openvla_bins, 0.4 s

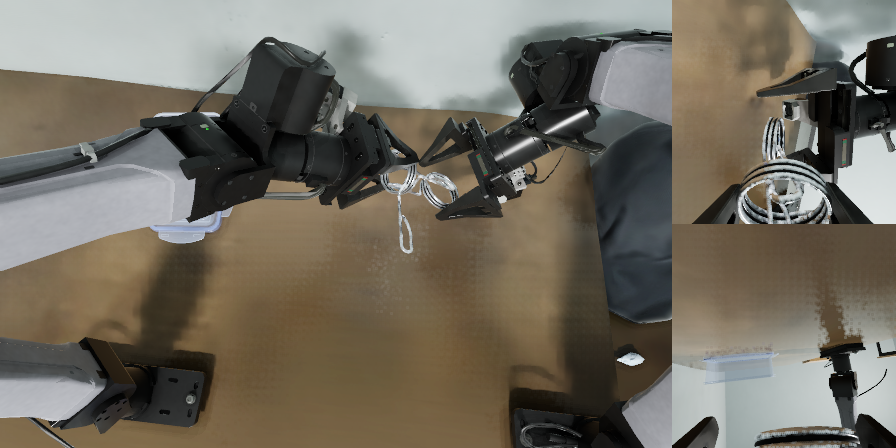R 147 -54 519, -74 42 53, 14 86 -49, 91. L 74 -70 458, 83 3 56, 52 -43 -74, 56. Camera 565, -5 -39 -92

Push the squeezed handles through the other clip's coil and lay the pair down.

127 138 125 128 129 128 142 128 128 128 128 128 128 44
